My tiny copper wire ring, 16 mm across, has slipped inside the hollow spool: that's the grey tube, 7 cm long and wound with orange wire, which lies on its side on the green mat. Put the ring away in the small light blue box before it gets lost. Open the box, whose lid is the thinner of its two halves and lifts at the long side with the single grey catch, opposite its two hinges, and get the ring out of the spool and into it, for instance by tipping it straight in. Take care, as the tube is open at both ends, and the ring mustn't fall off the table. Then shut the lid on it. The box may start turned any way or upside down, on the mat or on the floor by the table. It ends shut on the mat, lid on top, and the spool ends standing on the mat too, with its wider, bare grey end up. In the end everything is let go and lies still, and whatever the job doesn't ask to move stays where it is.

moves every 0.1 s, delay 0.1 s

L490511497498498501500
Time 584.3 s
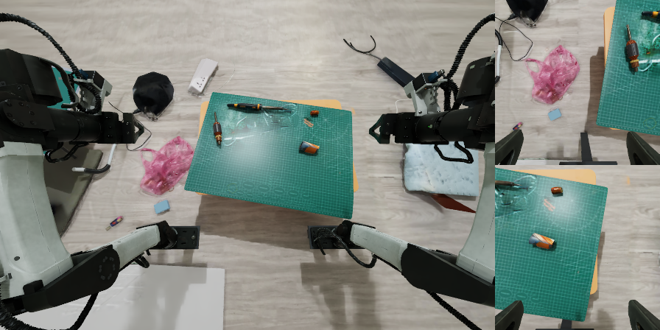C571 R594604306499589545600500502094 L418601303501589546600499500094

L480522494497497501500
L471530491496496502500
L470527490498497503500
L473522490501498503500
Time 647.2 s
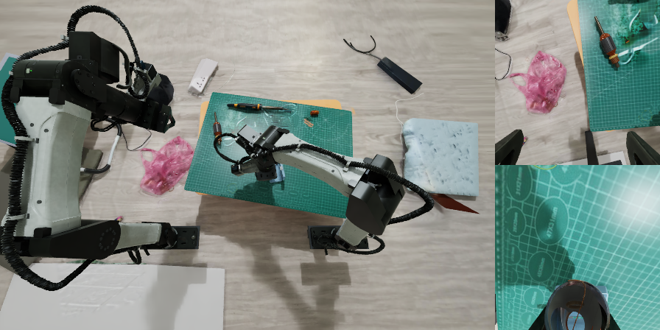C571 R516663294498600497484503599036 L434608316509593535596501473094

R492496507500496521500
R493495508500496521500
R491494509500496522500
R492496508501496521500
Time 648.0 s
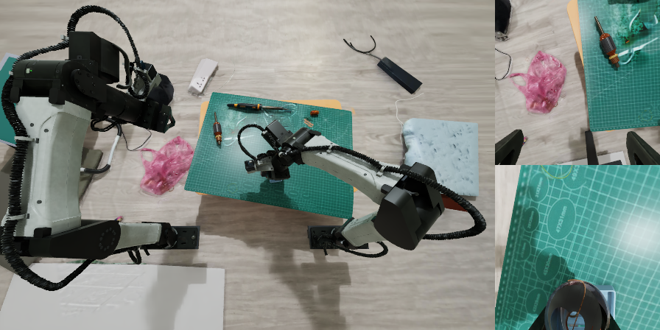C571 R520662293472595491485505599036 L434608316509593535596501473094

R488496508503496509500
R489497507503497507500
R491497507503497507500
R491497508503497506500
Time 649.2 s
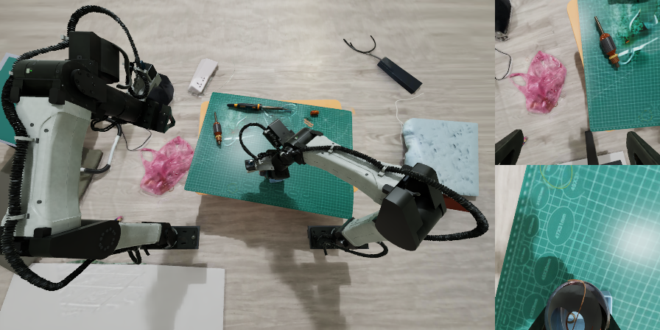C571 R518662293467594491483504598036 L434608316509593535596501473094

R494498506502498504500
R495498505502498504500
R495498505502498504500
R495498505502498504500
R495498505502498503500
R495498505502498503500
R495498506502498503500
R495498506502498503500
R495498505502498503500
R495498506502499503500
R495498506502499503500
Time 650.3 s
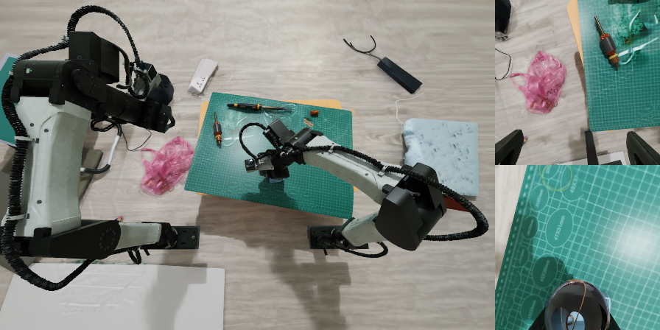C571 R518662293466594491482503598036 L434608316509593535596501473094

R484490505501499508500
R473482504501499512500
R471478514502498518500
R472476527503498522500
R477477540505497527500
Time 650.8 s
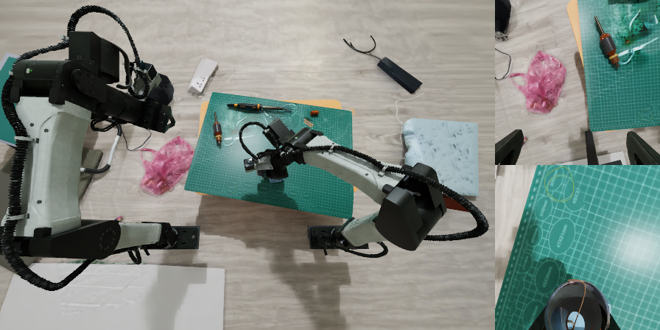C571 R514660293458590489482504598036 L434608316509593535596501473094

R484481550507497530500
R489487553508495531500
R489493552508493531500
R489497549507491531500
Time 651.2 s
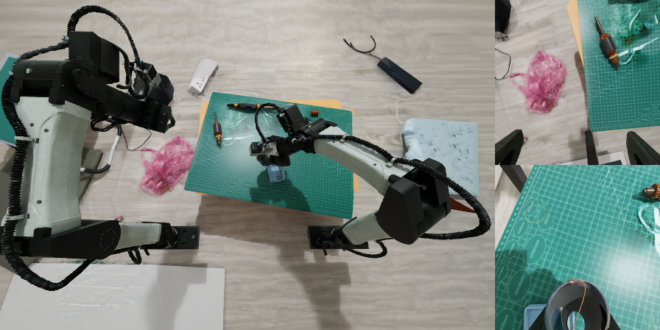C571 R515655306439579493484496599036 L434608316509593535596501473094

R489496549508491531500
R490494550510491531500
R490493550511492531500
R490498543510492528500
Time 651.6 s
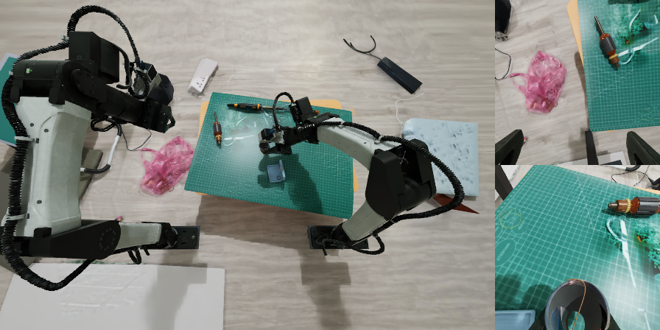C571 R515657319422563493484491598036 L434608316509593535596501473094

R491504535509493524500
R491503523507494517500
R492505519507494514500
R493506518507495513500
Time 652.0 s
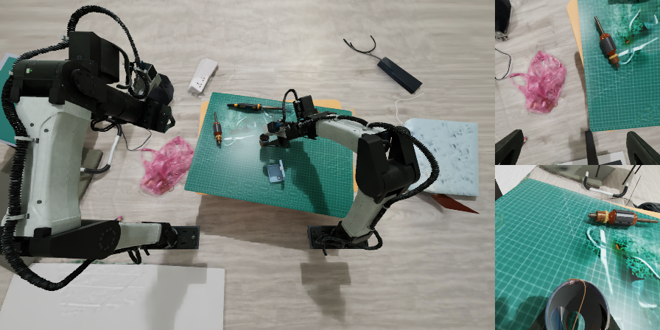C571 R515660326413549492483485597036 L434608316509593535596501473094

R494508519506496512500
R497512516505497509500
R497511513504497508500
R496508511504497507500
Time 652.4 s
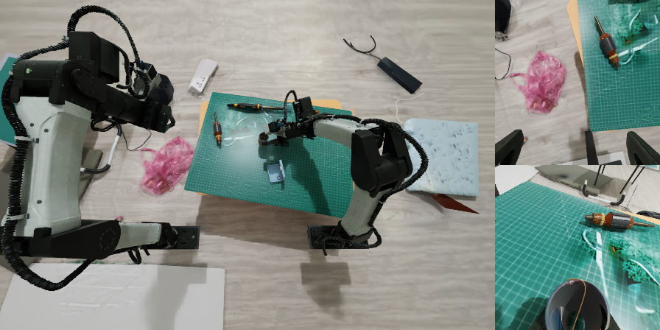C571 R514663329410544492482482597036 L434608316509593535596501473094

R497509510504498506500
R497510510504498505500
R498512509504498505500
R499513507502498505500
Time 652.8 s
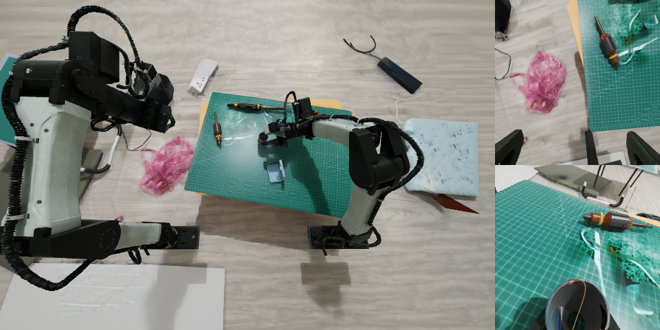C571 R513664330410543492482480596036 L434608316509593535596501473094

R499511506502498505500
R499509506502498505500
R499508505502498504500
R499508504501498504500
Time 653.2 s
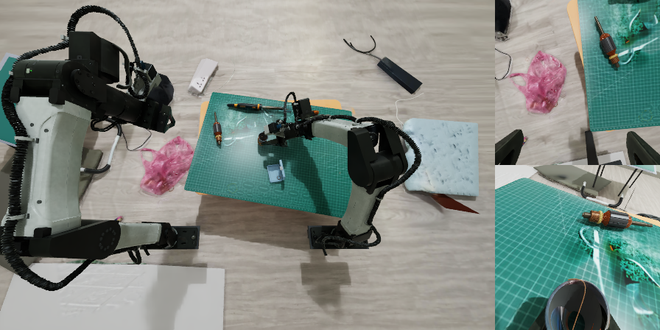C571 R513665330410542492482479596036 L434608316509593535596501473094

R499508504501498504500
R499508504501498504500
R499508504501498504500
R499508504501498504500
R499508504501498504500
R499507504501499503500
R499505504
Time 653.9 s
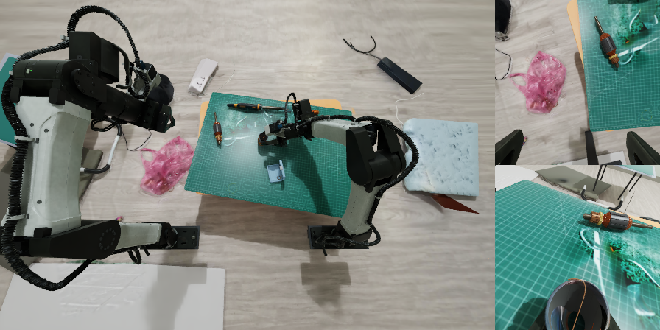C571 R514666330408538491482479596036 L434608316509593535596501473094

R498505504
R498506504
R499506504
R499504503501500498514
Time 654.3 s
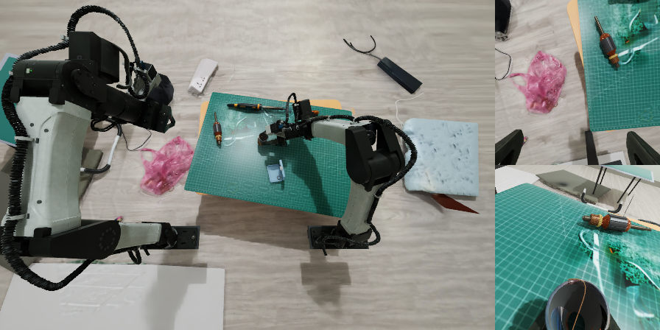C571 R513666331408537491482479596036 L434608316509593535596501473094

R499502503
R499501503
R499501502500501498494
R499502501500501498504
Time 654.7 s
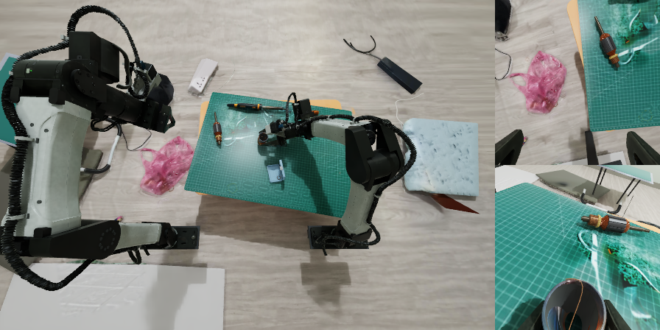C571 R513665331408537491481477596047 L434608316509593535596501473094

R499502501
R499501501499501498516
R500501500499501498511
R500501500499501498523
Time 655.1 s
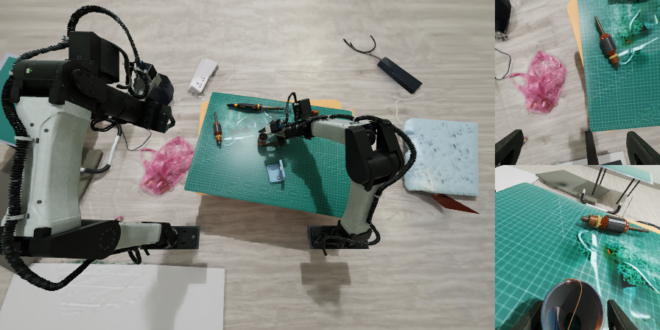C571 R513665331408537491481477595061 L434608316509593535596501473094

R499501500499501498517
R510493498499501498510
R520486496
R529479495
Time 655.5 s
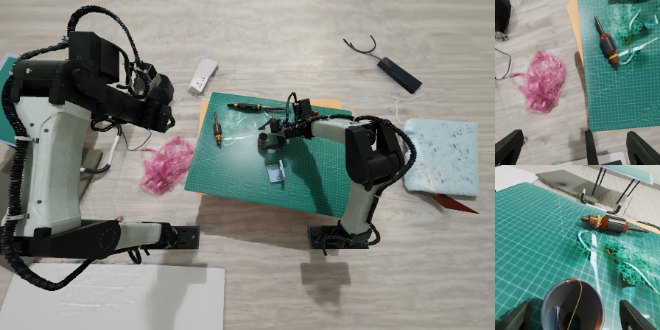C571 R515666332408538492482476595079 L434608316509593535596501473094

R532470494
R532454478498499494496
R531443462496497490500
R527448450494497488490
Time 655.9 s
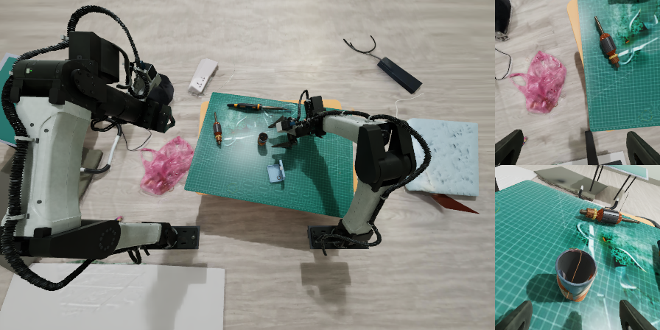C571 R525657330409540493482477596076 L434608316509593535596501473094

R526461447492497486490
R523480451490497485490
R524491448487498483490
R525494445486498482490
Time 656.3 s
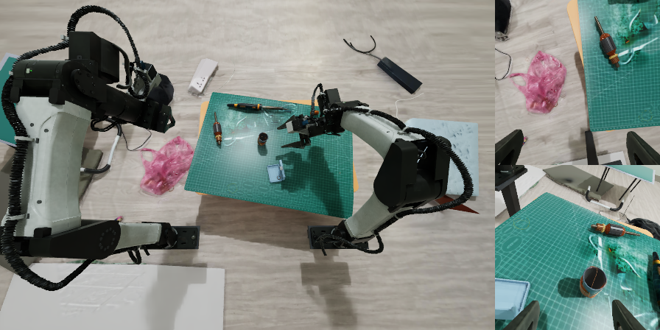C571 R530646321412546491479478595063 L434608316509593535596501473094

R524493447488498484490
R523499450489497484490
R522509453489497485490
R521515456488497485490
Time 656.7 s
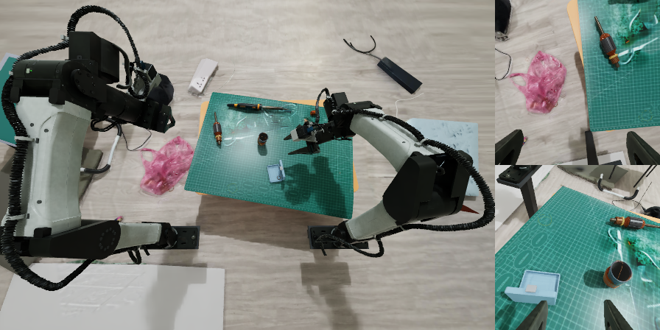C571 R535643311417554487475485596048 L434608316509593535596501473094

R519515460489497486490
R515509467491498489490
R512508474493498491490
R510508478494499493490
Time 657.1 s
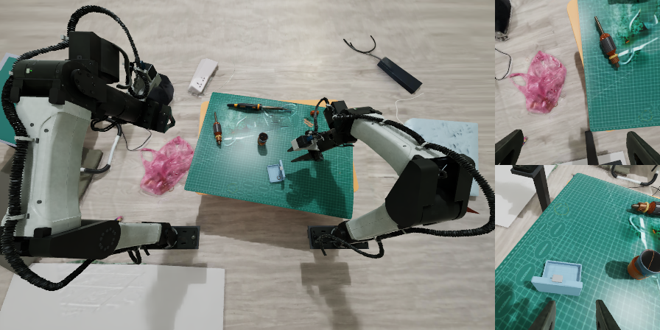C571 R539648304422560482472493596032 L434608316509593535596501473094

R509509481495499493490
R508510483495499494490
R507510486496499494490
R507511488497499494490
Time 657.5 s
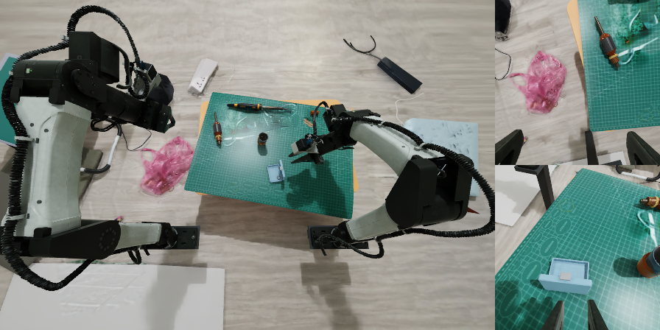C571 R539650303423561480472496596020 L434608316509593535596501473094

R507512489497499494491
R506510489497499495493
R506508489497499495500
R506507489496499495500
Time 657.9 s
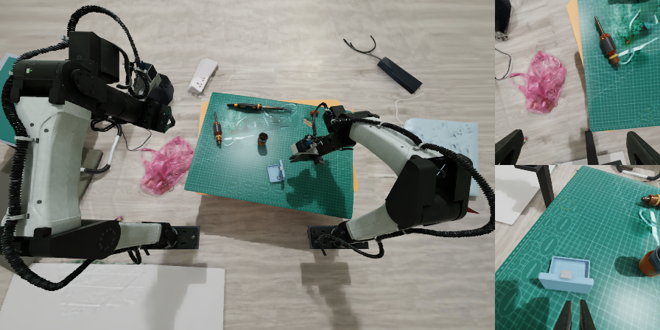C571 R539651302423561480472495596005 L434608316509593535596501473094

R506507489496499495500
R506507489496499495500
R506507489496499495500
R506507489496500495500
R506507489496500495500
R505505490496500495500
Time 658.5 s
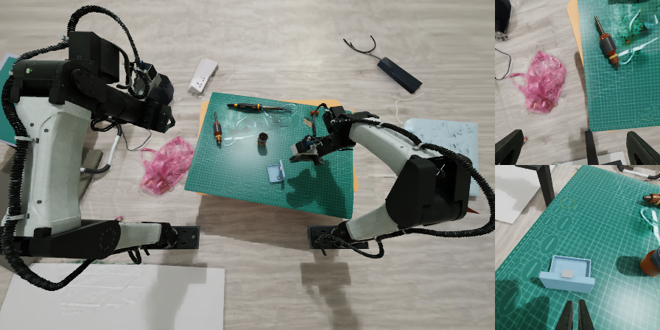C571 R540652302424562480471496596005 L434608316509593535596501473094

R505503492497500496500
R504502493497500496500
R504502493497500497500
R504502493497500497500
R504502492497500497500
R504502492497500497500
R504502493497500497500
R504502493497500497500
R504502493497500497500
R504502493497500497500
R504502493497500497500
R503502493497500497500
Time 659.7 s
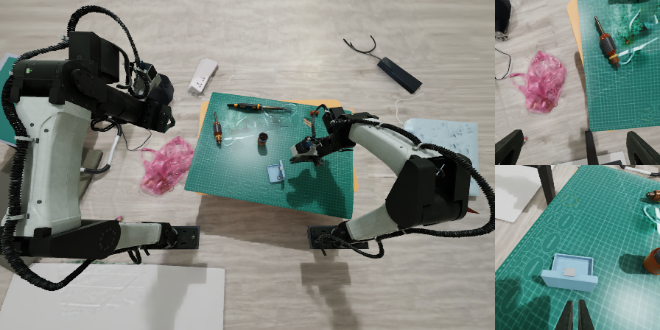C571 R540653301425562480471496596005 L434608316509593535596501473094

R503501493497500497500
R502500493497500498500
R501499494497500499500
R501498494
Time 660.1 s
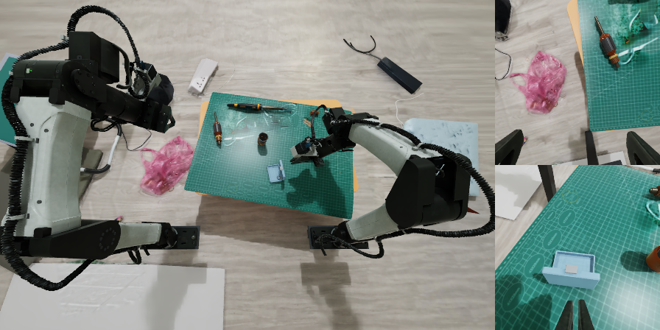C571 R541653301426564479471497596005 L434608316509593535596501473094

R501498494
R499509495
R496520496
R493524496
R489524499
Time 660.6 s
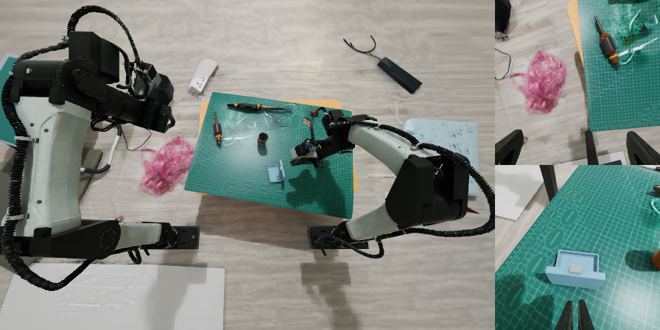C571 R541656300426564478471499596005 L434608316509593535596501473094

R484517500
R480510500
R478506500
R478503501
